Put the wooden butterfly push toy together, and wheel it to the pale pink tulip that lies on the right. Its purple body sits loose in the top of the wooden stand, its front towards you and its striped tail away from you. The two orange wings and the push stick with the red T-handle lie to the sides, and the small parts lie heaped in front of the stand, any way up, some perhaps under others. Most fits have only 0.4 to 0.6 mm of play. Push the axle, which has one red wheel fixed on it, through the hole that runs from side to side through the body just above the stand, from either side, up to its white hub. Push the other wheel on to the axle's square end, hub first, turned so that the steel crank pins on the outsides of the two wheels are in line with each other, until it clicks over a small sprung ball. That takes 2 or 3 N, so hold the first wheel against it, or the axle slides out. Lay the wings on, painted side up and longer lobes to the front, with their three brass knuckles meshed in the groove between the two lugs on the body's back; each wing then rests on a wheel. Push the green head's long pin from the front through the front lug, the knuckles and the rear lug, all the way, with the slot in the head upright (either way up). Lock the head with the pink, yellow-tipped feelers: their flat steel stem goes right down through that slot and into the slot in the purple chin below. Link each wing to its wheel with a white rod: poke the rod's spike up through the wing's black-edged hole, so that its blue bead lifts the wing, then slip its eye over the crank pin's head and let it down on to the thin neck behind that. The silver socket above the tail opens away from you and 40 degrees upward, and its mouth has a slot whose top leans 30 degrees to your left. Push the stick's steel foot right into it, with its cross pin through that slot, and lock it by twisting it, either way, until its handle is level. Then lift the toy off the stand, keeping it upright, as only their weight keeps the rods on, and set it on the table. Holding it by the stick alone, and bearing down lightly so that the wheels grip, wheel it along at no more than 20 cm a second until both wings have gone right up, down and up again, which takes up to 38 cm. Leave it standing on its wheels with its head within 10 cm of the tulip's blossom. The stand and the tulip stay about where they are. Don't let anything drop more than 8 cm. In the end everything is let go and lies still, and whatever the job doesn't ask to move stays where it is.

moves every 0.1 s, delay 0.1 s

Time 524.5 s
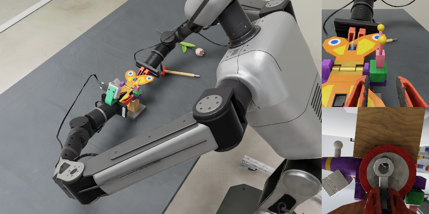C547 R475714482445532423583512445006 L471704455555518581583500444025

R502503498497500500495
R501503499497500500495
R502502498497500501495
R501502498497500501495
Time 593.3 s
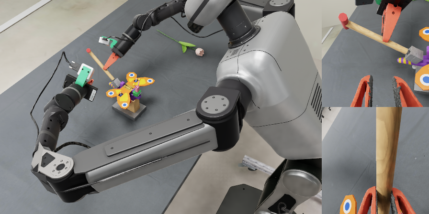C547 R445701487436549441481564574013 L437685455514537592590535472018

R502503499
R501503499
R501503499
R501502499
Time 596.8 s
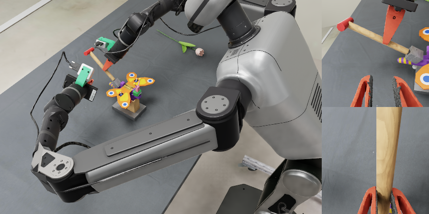C547 R446701488440579492529531591013 L437685455514537592590535472018

R499500499507507495490
R499500499507507495490
R499500499507507495490
R499499499507507495490
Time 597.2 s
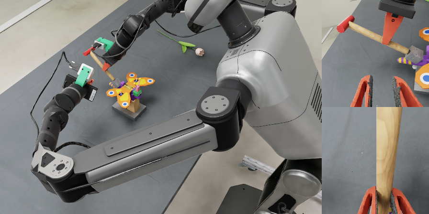C547 R446702488446584506541520589012 L437685455514537592590535472018

R499499499507507495490
R499499498508506495490
R499499498508506495490
R499499499508507495490
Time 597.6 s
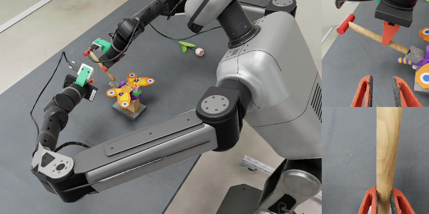C547 R446702488452586518549509587012 L437685455514537592590535472018

R499499499507506496490
R500499499506505496490
R500499499503503498490
hold
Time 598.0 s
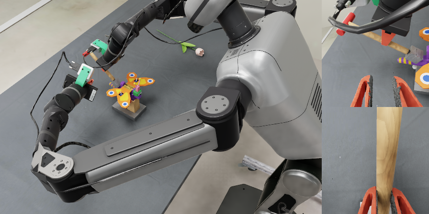C547 R446701488459586530557499582012 L437685455514537592590535472018

hold
hold
R500500500500500500522
R500500500500500500522
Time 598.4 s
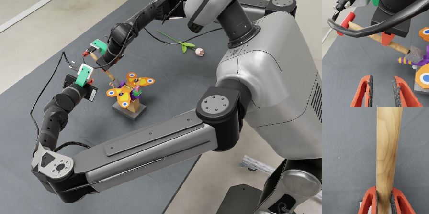C547 R446702488459586530557498582014 L437685455514537592590535472018

R501495497500500501517
R501488495
R503484495
R502481495
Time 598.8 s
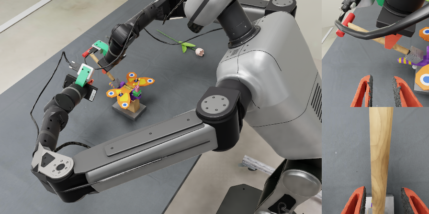C547 R448702487461587530557497582033 L437685455514537592590535472018

R500484498
R500484499
R502483499
R502481497
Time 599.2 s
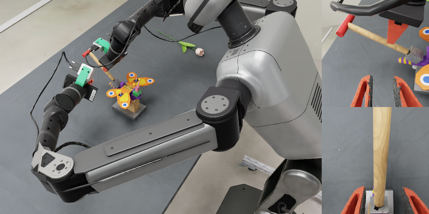C547 R450697485461587530557497582033 L437685455514537592590535472018

R500483498
R499489500
R498493501
R498495502
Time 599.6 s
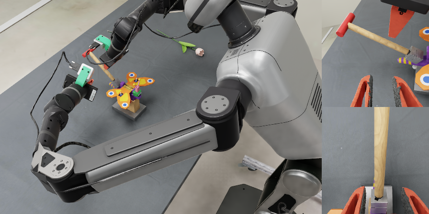C547 R451694484461587530557497582033 L437685455514537592590535472018

R497495501
R497495501
R498497500
R499498501
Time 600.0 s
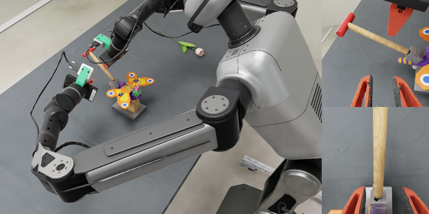C547 R451693485460587530557498582033 L437685455514537592590535472018

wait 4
R504503497498500498500
R514509489492500493500
R527514481487500488500
R534514479484500485500
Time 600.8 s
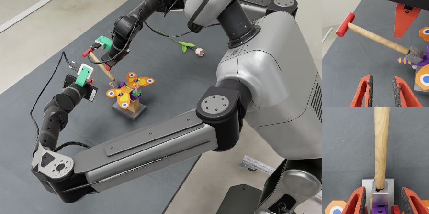C547 R455695482465591524557500582033 L437685455514537592590535472018

R533511480485500486500
R523506488490501491500
R511502496496501496500
R503501500
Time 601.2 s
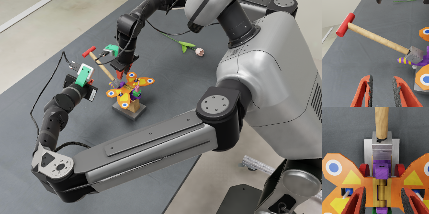C547 R466699475480598508558505581033 L437685455514537592590535472018

hold
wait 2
R500503499500500499491
R500506499500500500491
R499508499500500500494
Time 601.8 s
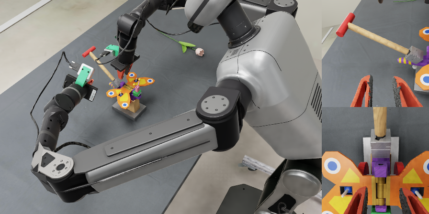C547 R465699475480598508558505581025 L437685455514537592590535472018

R499508499
R500509498
R500509498
R500508499
